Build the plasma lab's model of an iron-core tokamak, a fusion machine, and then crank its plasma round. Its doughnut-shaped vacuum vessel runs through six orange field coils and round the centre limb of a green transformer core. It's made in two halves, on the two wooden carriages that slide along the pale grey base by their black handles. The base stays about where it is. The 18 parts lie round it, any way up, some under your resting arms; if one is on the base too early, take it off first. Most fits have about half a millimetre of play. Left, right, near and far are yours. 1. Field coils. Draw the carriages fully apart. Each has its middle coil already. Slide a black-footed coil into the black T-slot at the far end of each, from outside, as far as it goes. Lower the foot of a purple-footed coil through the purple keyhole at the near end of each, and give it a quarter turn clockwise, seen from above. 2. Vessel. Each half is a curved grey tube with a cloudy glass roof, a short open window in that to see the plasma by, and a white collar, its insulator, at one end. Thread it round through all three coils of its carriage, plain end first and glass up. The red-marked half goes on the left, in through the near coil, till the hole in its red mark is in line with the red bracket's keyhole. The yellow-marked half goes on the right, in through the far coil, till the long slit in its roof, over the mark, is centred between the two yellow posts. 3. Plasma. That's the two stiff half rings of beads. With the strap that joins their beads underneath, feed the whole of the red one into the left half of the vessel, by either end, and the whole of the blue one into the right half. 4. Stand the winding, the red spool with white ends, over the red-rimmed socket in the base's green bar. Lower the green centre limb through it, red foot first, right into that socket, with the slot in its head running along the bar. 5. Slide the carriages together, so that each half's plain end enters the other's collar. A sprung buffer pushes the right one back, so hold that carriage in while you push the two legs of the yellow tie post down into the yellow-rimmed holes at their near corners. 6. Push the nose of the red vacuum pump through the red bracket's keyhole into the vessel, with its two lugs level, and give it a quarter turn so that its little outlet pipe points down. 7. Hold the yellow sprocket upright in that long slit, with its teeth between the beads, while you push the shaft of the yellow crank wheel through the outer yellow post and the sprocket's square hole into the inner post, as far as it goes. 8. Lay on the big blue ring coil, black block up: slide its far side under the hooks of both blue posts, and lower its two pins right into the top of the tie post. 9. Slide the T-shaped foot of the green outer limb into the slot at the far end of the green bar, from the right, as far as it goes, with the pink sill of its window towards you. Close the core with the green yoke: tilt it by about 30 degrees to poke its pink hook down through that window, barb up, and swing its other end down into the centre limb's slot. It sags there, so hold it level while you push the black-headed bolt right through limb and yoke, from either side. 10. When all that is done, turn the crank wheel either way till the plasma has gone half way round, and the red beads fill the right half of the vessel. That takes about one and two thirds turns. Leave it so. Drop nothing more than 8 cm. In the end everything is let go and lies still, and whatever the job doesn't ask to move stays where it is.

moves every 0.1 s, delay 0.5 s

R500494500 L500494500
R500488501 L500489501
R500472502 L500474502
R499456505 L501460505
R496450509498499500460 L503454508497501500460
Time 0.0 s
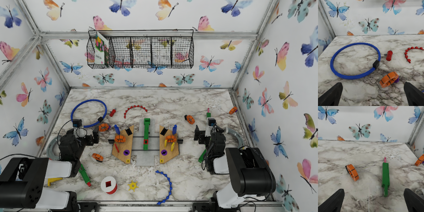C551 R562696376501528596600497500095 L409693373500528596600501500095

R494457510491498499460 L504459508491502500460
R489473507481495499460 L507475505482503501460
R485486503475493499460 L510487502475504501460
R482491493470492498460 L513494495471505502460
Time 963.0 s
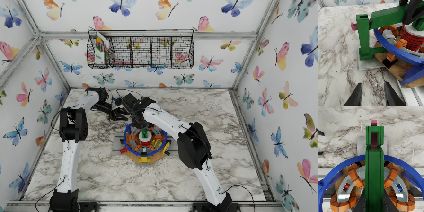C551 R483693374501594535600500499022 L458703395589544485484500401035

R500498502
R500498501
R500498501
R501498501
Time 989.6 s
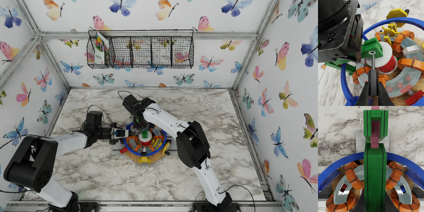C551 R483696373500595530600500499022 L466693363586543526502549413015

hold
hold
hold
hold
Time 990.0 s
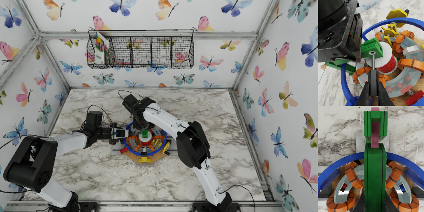C551 R483696373500595530600500499022 L466693363586543526501549413015

L500500501500499501490
L501499501500497501490
hold
L501500500
L500502500
L501503500
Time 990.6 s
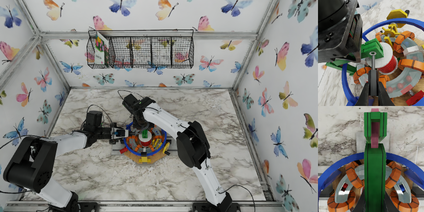C551 R483695374500595530600500499022 L466692363586543526502549413015

L501503500
L501502500
L500502500
L500502500
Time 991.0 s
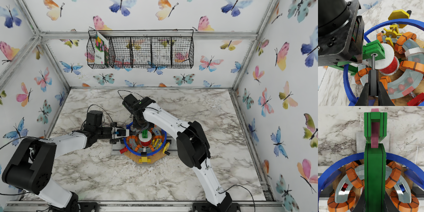C551 R483695374500595530600500499022 L467692363585544528503550413015

L500502500
L500502500
L499503499
L499503499
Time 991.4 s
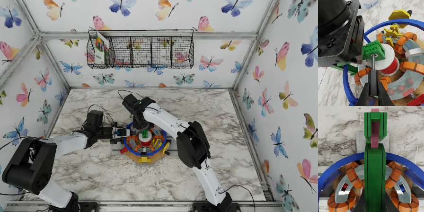C551 R483695374500595530600500499022 L467692364585544528503549413015

L499503498
L499503498
L499503498
L500503499
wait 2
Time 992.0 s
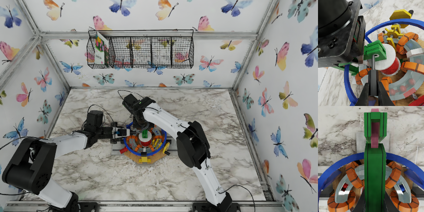C551 R483695374500595530600500499022 L467691364585544529503550414015

L500502499
L499502499
L500502499
hold
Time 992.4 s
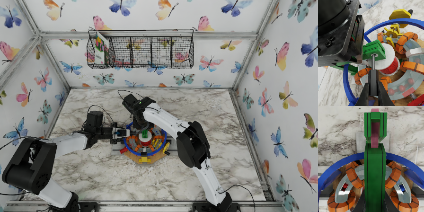C551 R483695374500595530600500499022 L467692363585544528503550413015

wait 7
L501501499
L502501499
L503501500
L503501500
L503500500
L503499501
L503499501
L504499501
L504499501
L503499501
L502499501
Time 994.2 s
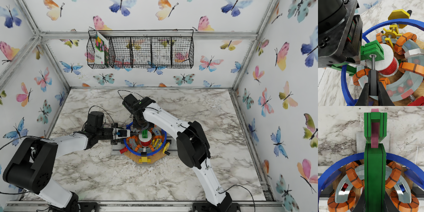C551 R483695374500595530600500499022 L468692363585544528503549413015

hold
hold
hold
hold
